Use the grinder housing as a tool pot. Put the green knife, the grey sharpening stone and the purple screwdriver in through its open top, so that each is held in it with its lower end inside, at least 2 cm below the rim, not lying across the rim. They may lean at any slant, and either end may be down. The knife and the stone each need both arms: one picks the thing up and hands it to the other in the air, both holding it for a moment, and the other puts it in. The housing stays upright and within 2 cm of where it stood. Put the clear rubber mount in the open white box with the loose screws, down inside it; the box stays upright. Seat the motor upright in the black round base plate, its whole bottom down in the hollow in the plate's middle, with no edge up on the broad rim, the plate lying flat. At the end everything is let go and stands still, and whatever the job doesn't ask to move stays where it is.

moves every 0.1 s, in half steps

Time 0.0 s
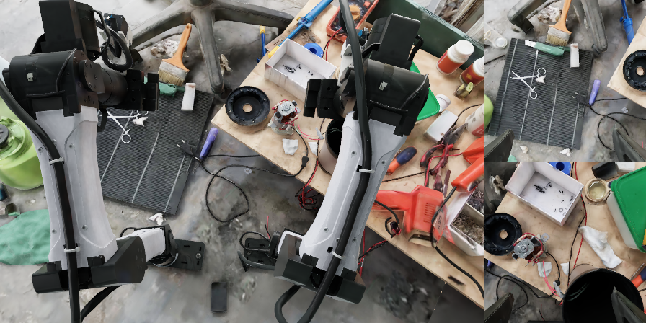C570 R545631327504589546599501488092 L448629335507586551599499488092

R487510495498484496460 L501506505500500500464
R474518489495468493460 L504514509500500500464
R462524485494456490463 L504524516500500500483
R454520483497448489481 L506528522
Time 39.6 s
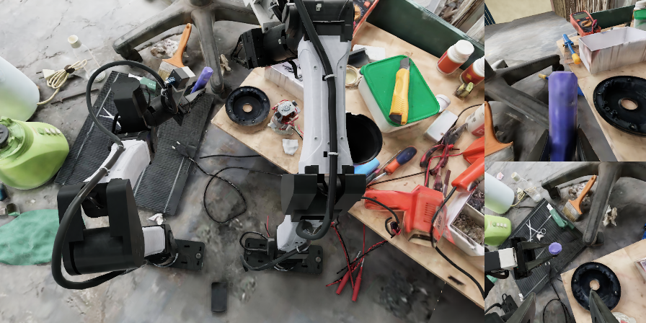C570 R500631356441572535578540549049 L476663359573521565563518424024

R465514505500482507500 L523432504531528502490
R463518504500482507500 L520430505533526503490
R466522503498482508500 L519432504531524502490
R469524501496484507500 L520436502530524501490
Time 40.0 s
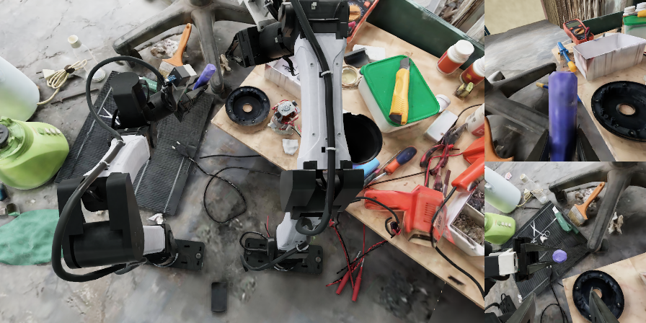C570 R497631357437570534574540554049 L478660360577517561558523421024

R469528501494484506500 L519438504529524503490
R468530500494484506500 L517438503529522503490
R470528499494486506500 L516440500529522503490
R475526495493488505500 L514446499524518502490
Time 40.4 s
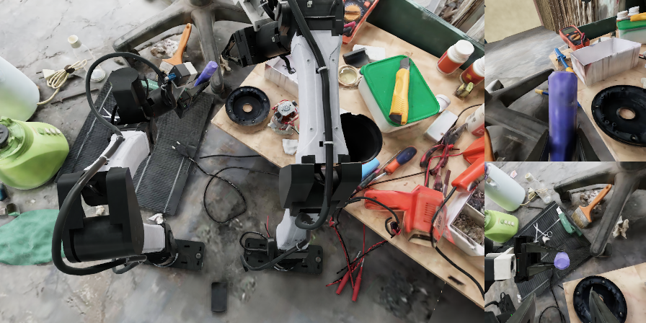C570 R495632358435568532571540558049 L479658361580515558554526420024

R481526493491490504500 L513448498522516501490
R482526494491492504500 L510450499522514501490
R483524493491494504500 L510450499522514501490
R484522491492494502500 L510452499520512502490
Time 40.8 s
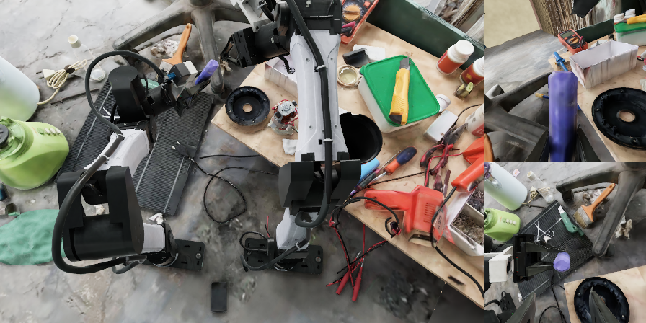C570 R494633358433568530569542559049 L480655361581513557552529419024

R487518495492496502500 L508462498517510503490
R492512498 L505476496511508502490
R497508498 L503484495506504501490
R499504497 L502488497
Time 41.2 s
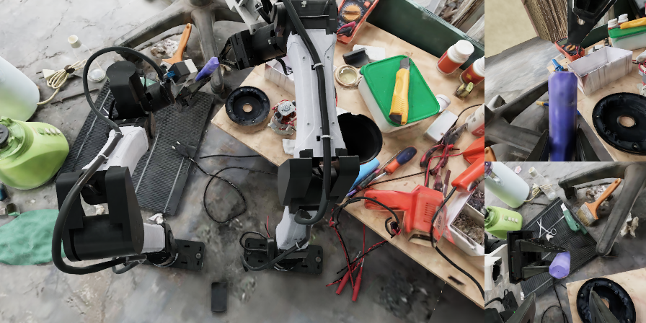C570 R493635358432568528568543559049 L481652361584511554548533419024

L500492500
L500492500
L498494499
L500496500
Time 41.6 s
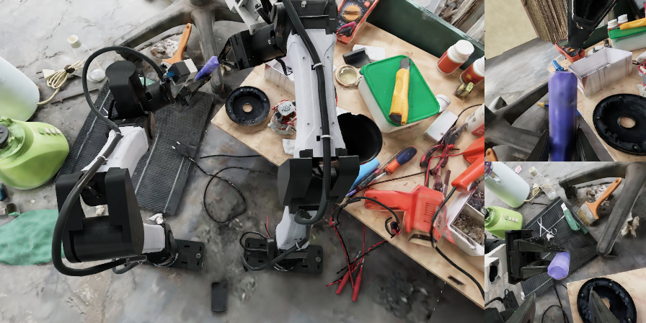C570 R493635358432568527568544559049 L481651361584510554548534419024

hold
hold
hold
R483508506
R469514510
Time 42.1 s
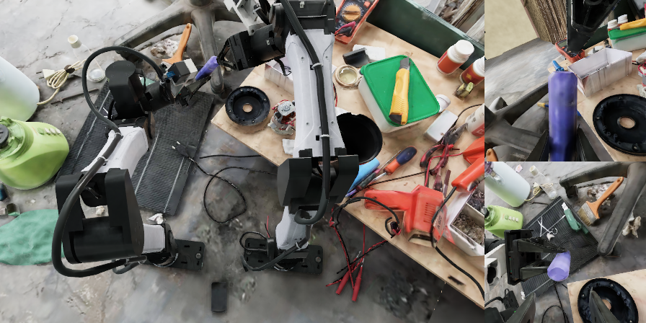C570 R491636358432568526567544560049 L481651361584510554548534419024

R468514511
R480516511
R488518514501506498500
R490518513501506498500
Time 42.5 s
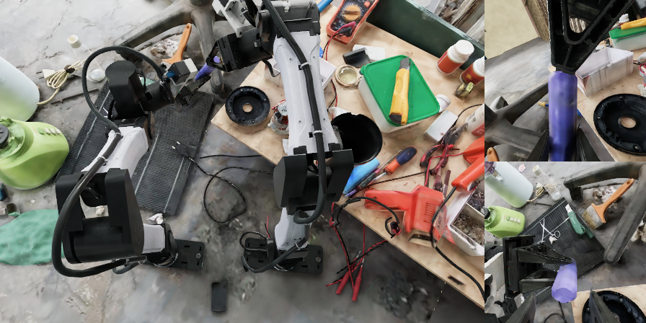C570 R486639359431567525565545561049 L480651361583510554548534419024

R492514509500506496500
R495506509502506497500
R495504509502506497500
R497506510502506497500
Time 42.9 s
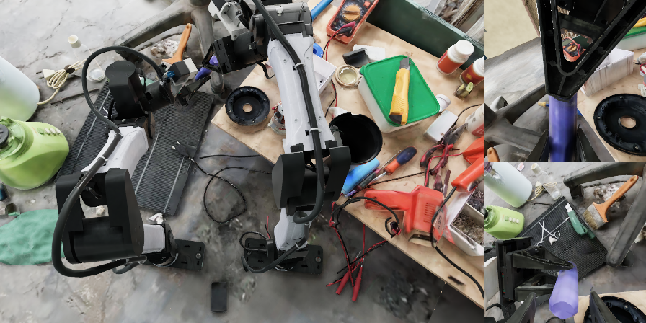C570 R484642360431568525566545560049 L480651361583510555549534420024

R497506510502506497500
R499502509502506497500
R503500506502506497500
R507498508504506498500
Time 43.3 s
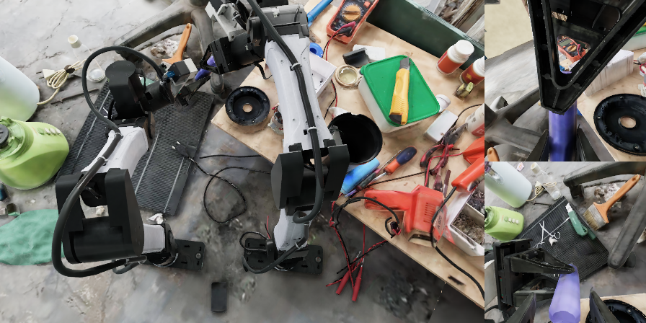C570 R483643360431568525566546560049 L480651361583510555549534420024

R508496507504506498500
R508494507505506496500
R508492507505506496500
R507492504504504498500
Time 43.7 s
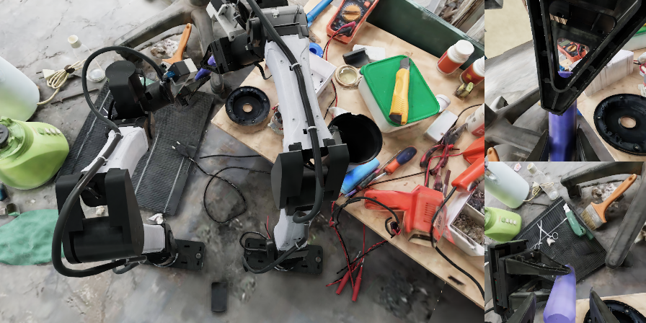C570 R483643361432568526567545559049 L480651361583510555549534420024

R504492500
R503490499
R503490499
R501490498
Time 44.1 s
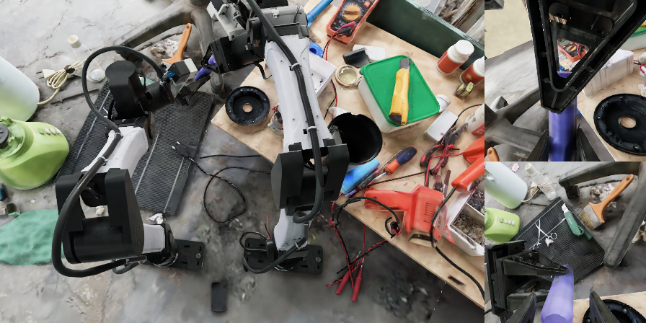C570 R483643361432569526568544559049 L480651361583510555549534420024

R501490498
R501492498
R501494498
hold
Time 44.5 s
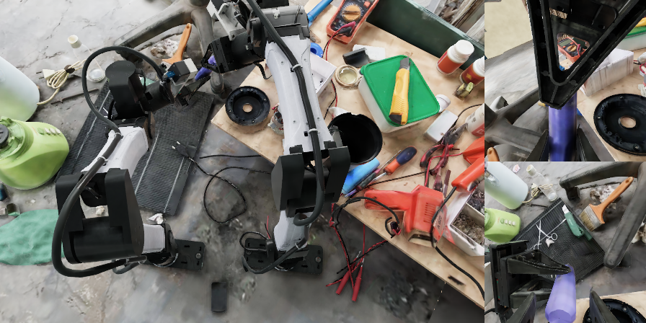C570 R483642361432568527568544559049 L480651361583510555549534420024

hold
R500500500500500500492
R500500500500500500492
R500500500500500500484
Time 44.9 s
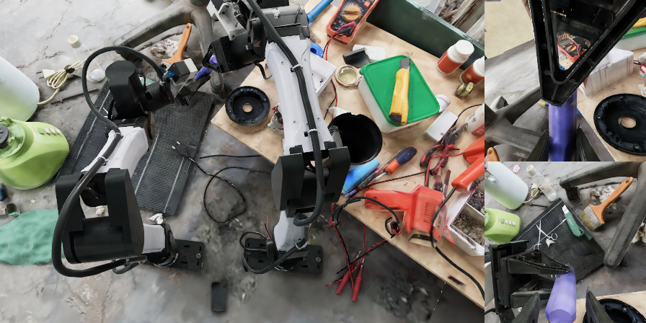C570 R483642361432568527568544559038 L480651361583510555549534420024

R500500500500500500484
R499500502500500500484
R500500500500500500484
R500500500500500500484
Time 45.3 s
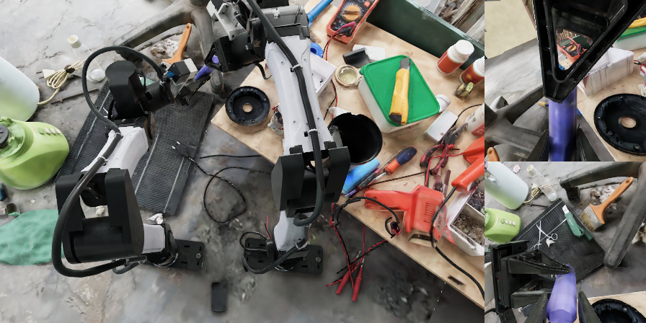C570 R483642361432568527568544559027 L480651361583510555549534420024

R500500500500500500492
R500500500500500500492
R500500500500500500492
hold
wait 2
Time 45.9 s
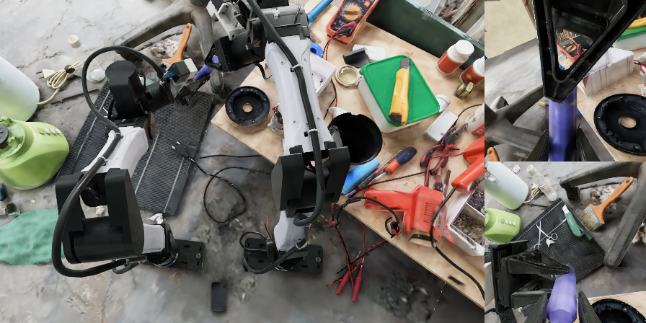C570 R483642361432568527568544559027 L480651361583510555549534420024

L500500500500500500529
L500500500500500500529
L500500500500500500518
hold
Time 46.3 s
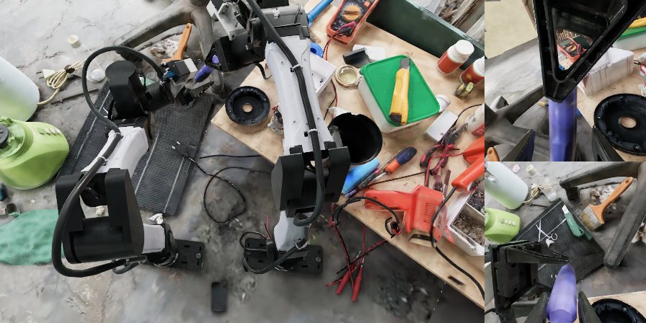C570 R483642361432568527568544559027 L480651361583510555549534420052

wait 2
R516500505 L473498487
R533498510 L446498473
R536498509 L442494469
R547484502505506499490 L451500476495494497500
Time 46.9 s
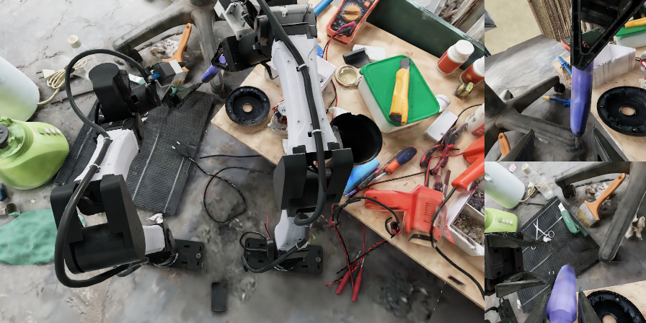C570 R488642361434569528570543557027 L472650359581511557551533421052

R551478488505514496490 L460512486485484494500
R559470467504522493490 L461522500476474490500
R563462451503528490490 L462532510468464488500
R563464447502532489490 L461542519460458486500
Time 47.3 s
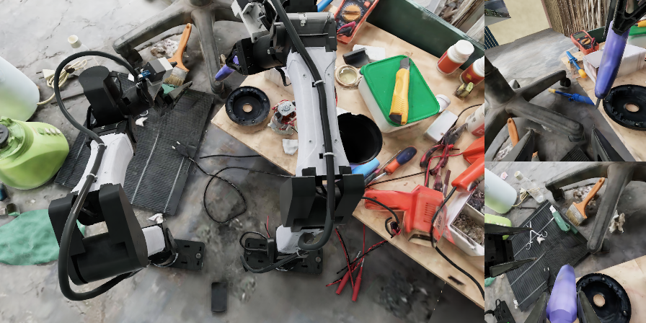C570 R496636356439570538577538552027 L467650360575514565561526425052

R564472449500534488490 L458544524458454485500
R565482452495536488490 L456544528458452485500
R566484455495538488490 L456542528460452486500
R567484456495538488490 L455536529461450487500
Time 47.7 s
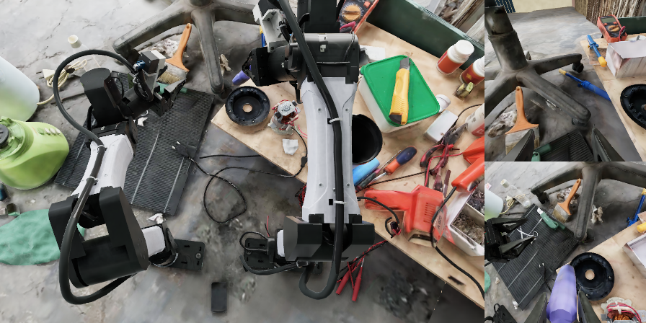C570 R504631348449572548585534540027 L461656363562523575575509435052

R568482454495538488490 L457528530463452488500
R570482455495538488490 L458518533465452489500
R570482455498538487490 L457514535469452489500
R570482455498538487490 L458518536469452489500
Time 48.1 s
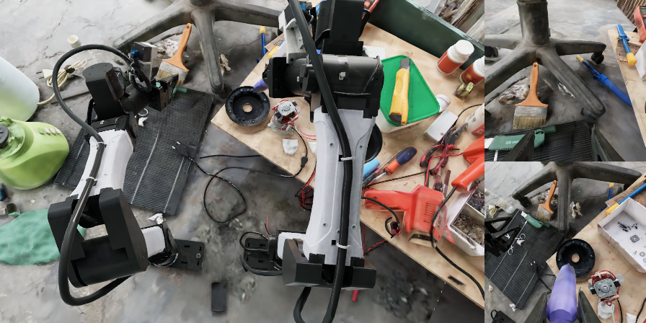C570 R515625339465574557594528522027 L455660367544537582589493455052

R570480455498538487490 L458526536466452487500
R572482456498538487490 L457532535465450489500
R572478459501538487490 L457532535465450489500
R573474457501538487490 L457530535465450489500
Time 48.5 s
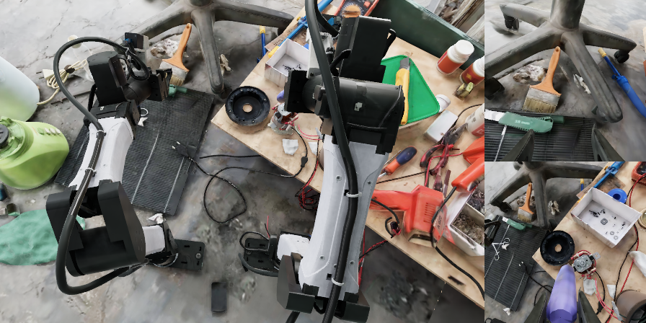C570 R525622330480576562597523504027 L449663371528551582596483478052

R574472455504536486490 L457530535468450488500
R576474456504536486490 L455530534468450488500
R575476454504536486490 L457532530467450490500
R574480455504534486490 L459530531468450491500
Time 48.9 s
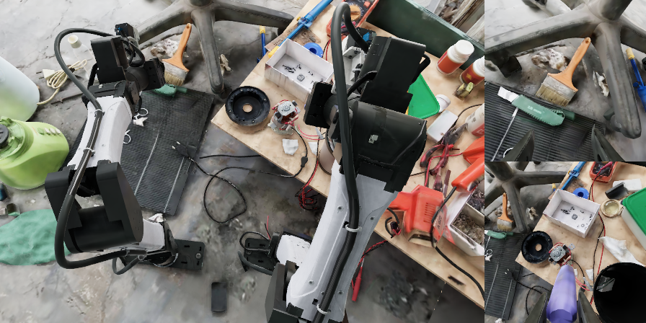C570 R536619322497575566597518484027 L443667376513564575597476504052

R574482455502534485490 L459530531468450491500
R575486454502532485490 L459530531468450491500
R575488454500530484490 L459532531470450492500
R575492454500528484490 L463534532470450492500
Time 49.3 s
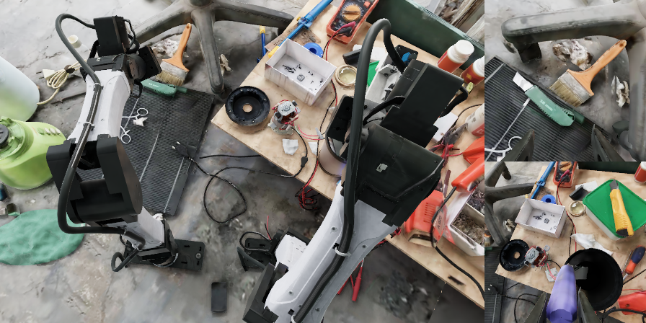C570 R548616314515573566593513465027 L437671380501577564592475529052

R573498454497528485490 L467538529470450492500
R558520471490516494490 L470542529470450492500
R545542487481506505490 L472544528472450493500
R533560503475498515490 L479548525472450493500
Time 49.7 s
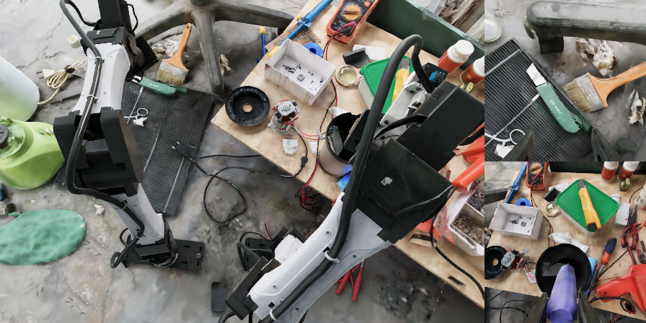C570 R557618308526574562588508453027 L433676383492588548582478553052

R524570514471494522490 L482552522472452493500
R520572521472494525490 L489556519469452494500
R517570519472494525490 L492558518471450495500
R513568517474494524490 L497556517472452496500
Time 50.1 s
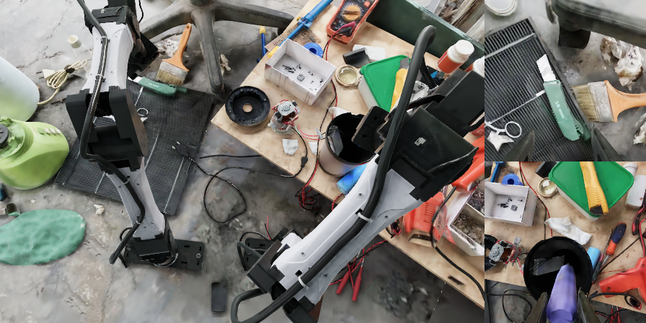C570 R560628311515585550587512453027 L432682385488595528567487573052

R513562514480496523490 L502552513477458496500
R511556513482496519490 L501546510482464499500
R506540510487496515490 L500536507488474500500
R507534508489496515490 L502534504487478502500
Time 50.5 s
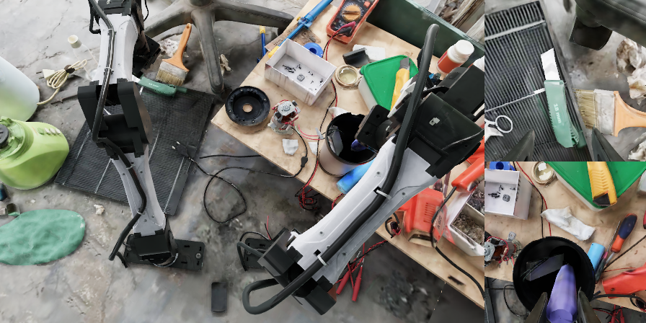C570 R562634312509589544587515452027 L432686387488598518555491583052

R505534507490496513490 L502532501487480502500
R505536507489496515490 L503536502487482502500
R507536508490496513490 L502538501487482502500
R507534508492496514490 L503538499487484502500
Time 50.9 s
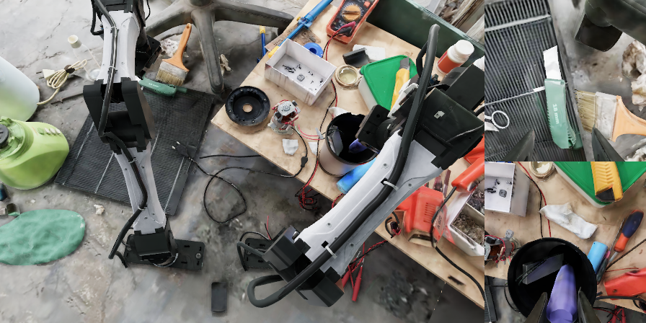C570 R562637313505591541586517453027 L433688387488598513549494587052

R505532507492498514490 L503536499487484502500
R507530508492498514490 L504536500487486502500
R505526507493498512490 L503532502489488503500
R503522506494498510490 L503530499491492504500
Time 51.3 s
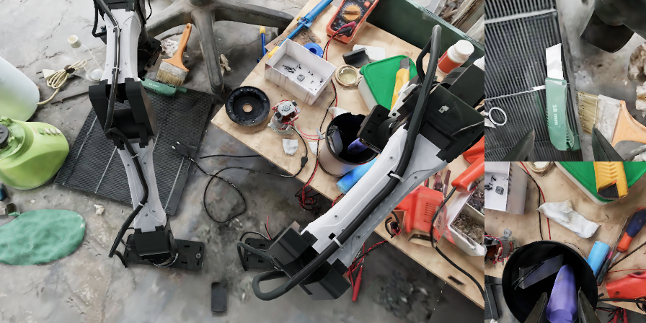C570 R563639314502592539586518452026 L433689387488599509545497589052

R502518504496498507490 L501528498494494503500
R501516503496498507490 L501526498494496503500
R502516504496498507490 L502526497494496503500
R502514504496498507490 L502526497494496503500
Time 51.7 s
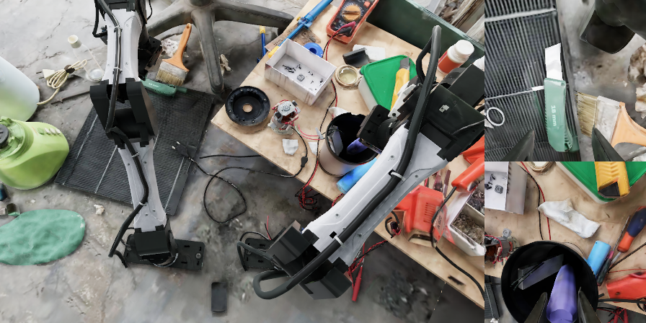C570 R563640314501592538586519452026 L433690387488599508543498590052

R502512504497498505490 L500524496494498503500
R500508500 L500518496495498504500
R498504499 L498510496
L499506495
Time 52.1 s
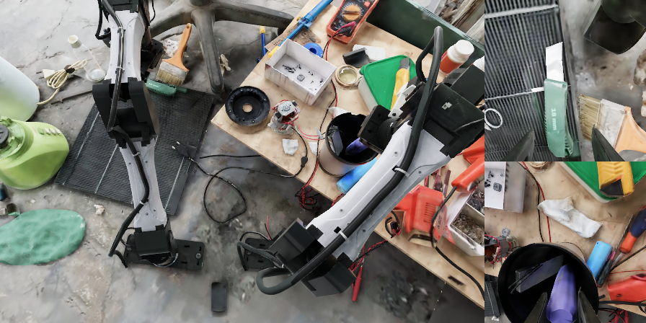C570 R563642314499593537586520453026 L433692387486599506542500591052

L499506495
L499502497
hold
hold
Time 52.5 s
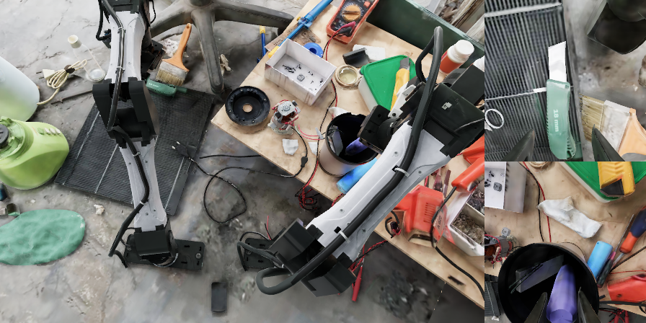C570 R563642314499593537586520453026 L433693387486599505542501591052

R500500500500500500514
R500500500500500500512
R500500500500500500508
hold
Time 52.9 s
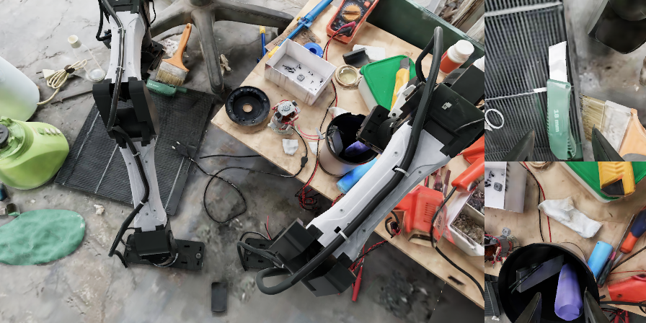C570 R563642314499593537586520453038 L433693386486599505542501591052

hold
hold
R498478499508500493500 L500508496499502495500
R498458499515500486500 L499520490496502491500
R498458499515500486500 L498514492496502491500
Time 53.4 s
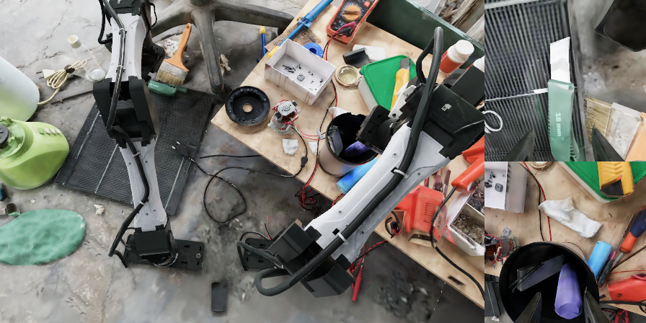C570 R563641314500592539586520453038 L434696385487599502542503591052

R488452500513502478500 L498516492498502487500
R485450503512504472500 L496520491501502487500
R485454503508508470500 L492522486499502486500
R489460498504510472500 L491506492502500489500
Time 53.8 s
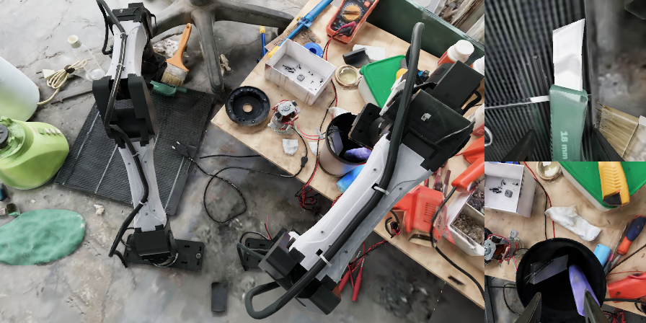C570 R560636314507590543588514455038 L434703383491600498542506590052

R498468496501512478500 L492490507507500492500
R502472497502512480500 L494488510507502495500
R503470499505512480500 L495494509507502495500
R501468498506510478500 L495498509506502497500
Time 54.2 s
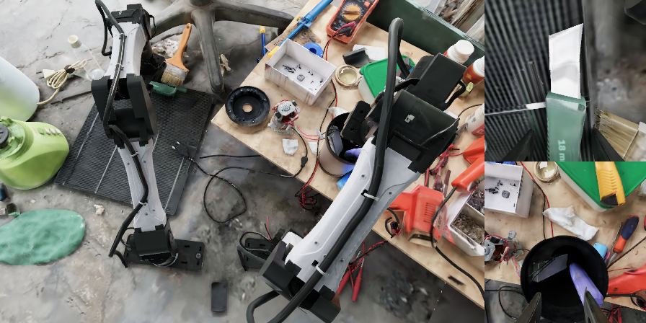C570 R557634314515590542588507454038 L434704384493600500542503591052

R499468497505510480500 L495502504505502496500
R502470497506510482500 L494506503
R505474499506510485500 L495504501
R508476498505510487500 L496504500
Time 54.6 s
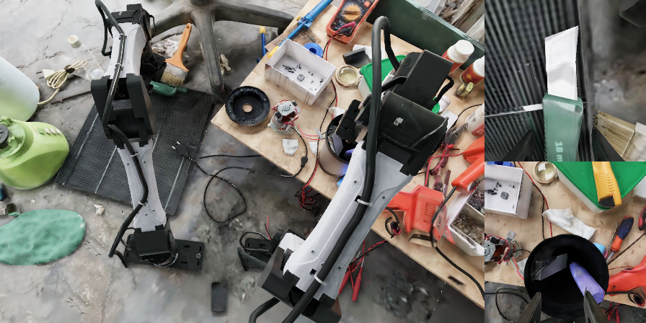C570 R556633314519589541588503452038 L433704384493600501542502591052

R507476500507508488500 L495504501
R507478500506506490500 L496504500
R507478500508506491500 L495504501
R505480499507504492500 L495504501
